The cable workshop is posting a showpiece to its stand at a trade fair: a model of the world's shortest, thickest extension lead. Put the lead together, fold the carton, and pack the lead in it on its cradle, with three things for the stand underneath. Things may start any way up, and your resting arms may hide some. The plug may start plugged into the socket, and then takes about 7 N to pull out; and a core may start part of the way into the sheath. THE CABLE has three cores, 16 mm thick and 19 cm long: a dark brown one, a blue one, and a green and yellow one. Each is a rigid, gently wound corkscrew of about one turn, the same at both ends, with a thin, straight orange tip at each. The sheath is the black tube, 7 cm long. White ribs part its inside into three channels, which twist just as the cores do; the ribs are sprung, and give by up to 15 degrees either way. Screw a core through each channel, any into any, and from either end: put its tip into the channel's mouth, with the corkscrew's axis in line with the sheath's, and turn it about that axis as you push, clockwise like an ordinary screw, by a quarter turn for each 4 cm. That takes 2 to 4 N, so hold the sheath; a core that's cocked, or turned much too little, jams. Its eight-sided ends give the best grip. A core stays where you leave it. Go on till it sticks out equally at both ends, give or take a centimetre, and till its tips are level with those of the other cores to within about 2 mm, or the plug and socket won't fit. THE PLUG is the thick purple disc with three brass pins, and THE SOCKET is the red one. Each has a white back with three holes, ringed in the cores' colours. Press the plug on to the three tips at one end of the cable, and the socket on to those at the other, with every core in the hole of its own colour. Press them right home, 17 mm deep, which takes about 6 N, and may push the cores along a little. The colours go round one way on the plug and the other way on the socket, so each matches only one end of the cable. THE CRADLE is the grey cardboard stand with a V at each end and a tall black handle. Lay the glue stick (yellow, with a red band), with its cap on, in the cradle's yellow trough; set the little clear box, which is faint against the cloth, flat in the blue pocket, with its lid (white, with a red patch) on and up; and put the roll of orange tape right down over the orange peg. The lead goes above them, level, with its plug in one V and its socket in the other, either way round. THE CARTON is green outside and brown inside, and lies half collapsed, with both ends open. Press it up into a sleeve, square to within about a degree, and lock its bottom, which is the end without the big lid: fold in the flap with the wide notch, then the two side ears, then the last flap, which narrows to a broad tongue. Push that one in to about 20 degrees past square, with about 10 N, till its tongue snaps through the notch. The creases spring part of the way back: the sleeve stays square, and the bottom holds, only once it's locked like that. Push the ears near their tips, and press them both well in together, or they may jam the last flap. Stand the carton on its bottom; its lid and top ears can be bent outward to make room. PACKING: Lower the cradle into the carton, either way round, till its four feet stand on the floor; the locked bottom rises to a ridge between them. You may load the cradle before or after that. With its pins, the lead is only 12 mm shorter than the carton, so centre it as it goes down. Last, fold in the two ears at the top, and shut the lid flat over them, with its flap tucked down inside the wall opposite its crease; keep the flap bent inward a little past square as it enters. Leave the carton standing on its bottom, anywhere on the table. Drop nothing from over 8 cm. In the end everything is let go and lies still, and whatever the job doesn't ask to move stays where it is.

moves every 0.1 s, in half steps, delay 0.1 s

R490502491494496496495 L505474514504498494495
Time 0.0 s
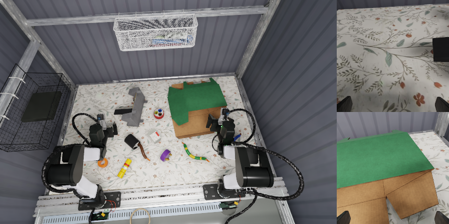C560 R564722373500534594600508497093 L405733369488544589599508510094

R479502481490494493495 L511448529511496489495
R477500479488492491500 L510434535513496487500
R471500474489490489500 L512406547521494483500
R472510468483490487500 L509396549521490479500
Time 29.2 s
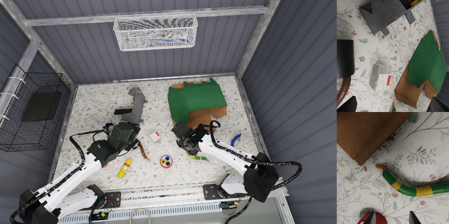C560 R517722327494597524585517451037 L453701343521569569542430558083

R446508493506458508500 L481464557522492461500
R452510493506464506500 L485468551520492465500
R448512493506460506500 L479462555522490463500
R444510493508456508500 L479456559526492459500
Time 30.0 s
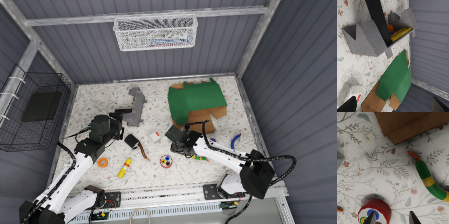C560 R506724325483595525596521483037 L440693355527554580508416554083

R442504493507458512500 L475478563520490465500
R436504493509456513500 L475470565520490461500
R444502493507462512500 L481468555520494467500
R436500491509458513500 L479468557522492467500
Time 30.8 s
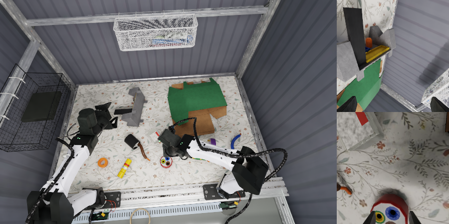C560 R493728322471593521594525522037 L427692368525543587475416549083

R408488489515440521500 L509466528521504489500
R402484491517440525500 L509470524518504493500
R400480491517440527500 L507474522516504495500
R400480491515440527500 L507476520516504497500
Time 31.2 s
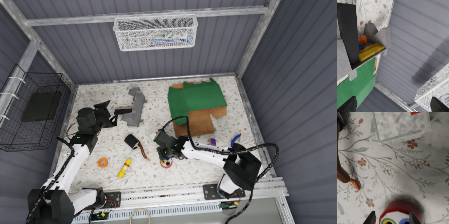C560 R486731320464592516585526546037 L428690369526540588471416547083

R406478491515444527500 L507478520516504499500
R418476494513454525500 L507478520516504499500
R426474492511460525500 L507478520516504499500
R432474492511464523500 L507478520516504499500
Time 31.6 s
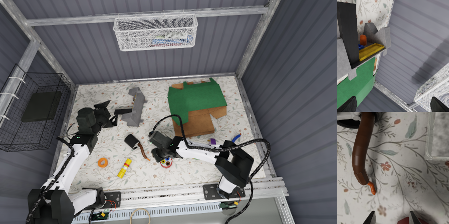C560 R478733319457590511573527563037 L428690369527540588471417547083

R436476493509466522500 L507478520516504499500
R442476493507472520500 L507478520516504499500
R444474493507474520500 L505480518514504499500
R446474493507476520500 L503478514514502499500
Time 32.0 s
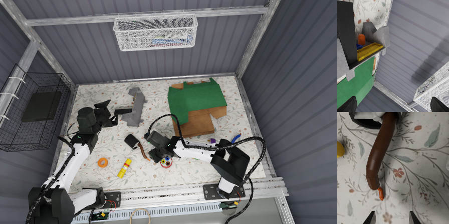C560 R475734318454588508565528571037 L428690370528538588471416546083

R450472495505480520500 L501480510512502499500
R456472496505484518500 L502482508510500501500
R464470500503490518500 L502482504508500500500
R472468505503494516500 L504480500510500503500
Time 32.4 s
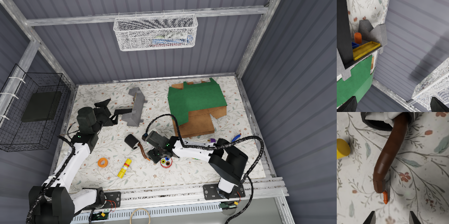C560 R474734318453588506561528574037 L429689371528537589471415544083

R472468505503494516500 L504480500510500503500
R472468503503494516500 L504482500508500502500
R470468500503494516500 L502482502508500502500
R470468500503492516500 L500482502508500502500
R470468500503494516500 L500482502508500502500
R470468502503494516500 L502480502510500503500
R470468500503494516500 L504482500508500502500
R472468503503494516500 L502482500508500502500
R470468502503494516500 L502482502508500502500
R470468502503494516500 L500480502510500503500
R470468500503494516500 L502482502508500502500
R470468500503494516500 L502480502508500502500
R470468502503494516500 L502480500510500503500
R500500500500500500500 L500500500500500500500
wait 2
R494496500
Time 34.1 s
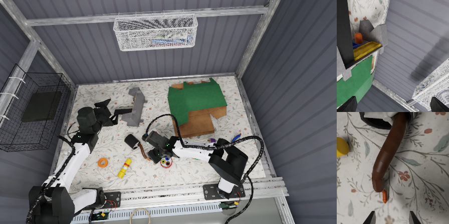C560 R474734318454588506562527574037 L429689371528537588471415545083

R492496500 L502496500
R492496500 L504492500504500500500
R492494500 L504482502508500500500
R492494500 L504478502510500503500
R492496500 L500478502510500503500
R492496500 L500478502510500503500
R492494500 L500478502510500503500
R492496500 L500478502510500503500
R492496500 L500478502510500503500
R492496500 L500480502510500503500
R492496500 L500482502508500500500
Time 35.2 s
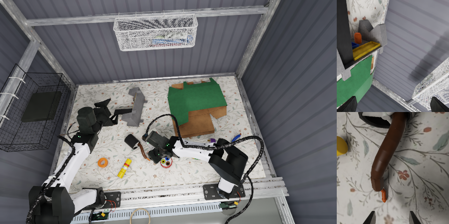C560 R474734318454589506562527574037 L429688371528536589472415544083

R492496500 L500488500506500500500
R492496500 L500492500
R492496500 L500494500
R492496500 L500496498
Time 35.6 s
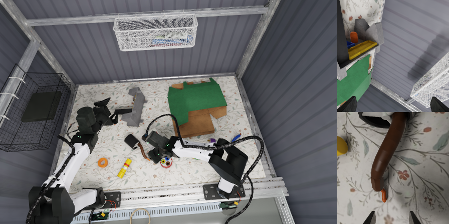C560 R474734318454588506562527574037 L429687371528534590472414542083

R494496500 L500496498
R496496500 L500496498
L500496498
L500496498
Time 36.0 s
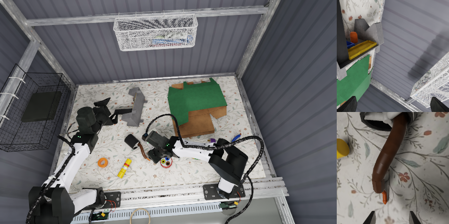C560 R474734318453588507561527574037 L429687371528534590472414542083

hold
hold
hold
hold
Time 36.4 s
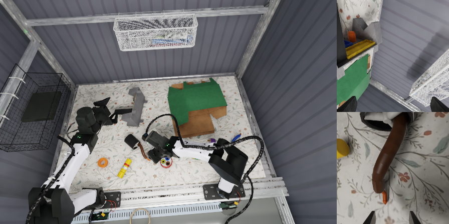C560 R474734318453588506561528574037 L429686371528533590472413541083

L500504500
R492490500500498504500 L500504500
R478476503501496512500 L500504500
R470468504503494516500
R474468505505494514500 L500504500
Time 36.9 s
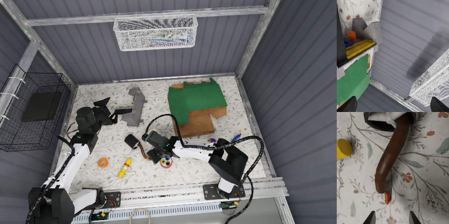C560 R473733317451587505560530574037 L429686371528533590472413541083

R480472505505496510500 L500504500
R484476505506496508500 L500504500
R486476507504498508500 L500504500
R488476505504498506500 L500504500
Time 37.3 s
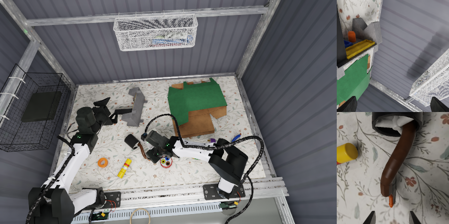C560 R472733317449586505559531575037 L429686371528533590472413541083

R488478505504498506500
R488478505506498506500
R488478507506498506500
R490478507506498506500
R490478507504498506500
R490478505504498506500
R490478505504498506500
R490478505506498506500
R490480505506498504500
R490480505506498504500
R490480507506498504500
R492480508506498504500
R490480507506498504500
R490480507506498504500
R492480508504498504500
R490480507506498504500
R490480507506498504500
R490480505506498504500
R492480508504498504500
R492480508504498504500
R492480508506498504500
R484494503506498504500
R476510501506498502500
R470524502506498502500
R468534502506498500500
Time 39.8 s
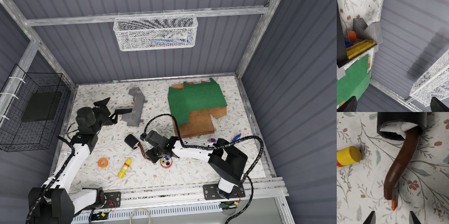C560 R469734317447585504557531576037 L429686371528533590472413541083

R476524507506500500500
R475512511508502502500
R473504513508502504500
R473506513508502504500
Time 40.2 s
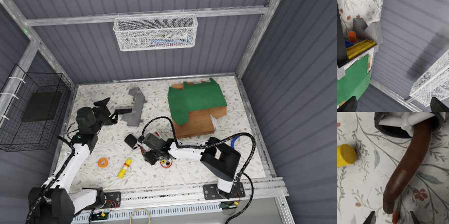C560 R467738317448585504556531577037 L429686371528533590472413541083

R475506513506502502500
R475502513506504504500
R475500513506504504500
R481500511506502502500
